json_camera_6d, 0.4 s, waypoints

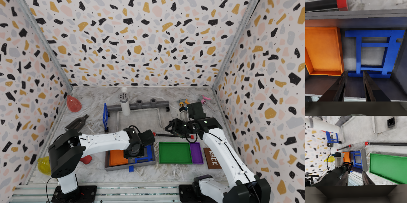R 84 145 758, -64 24 73, 74 44 50, 34. L -102 289 823, -9 52 85, 99 -5 14, 34. Camera 873, 1 -64 -77
{"right": {"position": [0.084, 0.145, 0.758], "rotation": [0.206, -0.865, 0.457, 0.741, 0.443, 0.504], "gripper": 0.034}, "left": {"position": [-0.102, 0.289, 0.823], "rotation": [-0.118, -0.851, 0.512, 0.989, -0.054, 0.138], "gripper": 0.034}}

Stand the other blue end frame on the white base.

{"right": {"position": [0.084, 0.145, 0.758], "rotation": [0.209, -0.869, 0.449, 0.741, 0.440, 0.507], "gripper": 0.034}, "left": {"position": [-0.100, 0.303, 0.867], "rotation": [-0.133, -0.862, 0.490, 0.990, -0.087, 0.115], "gripper": 0.034}}
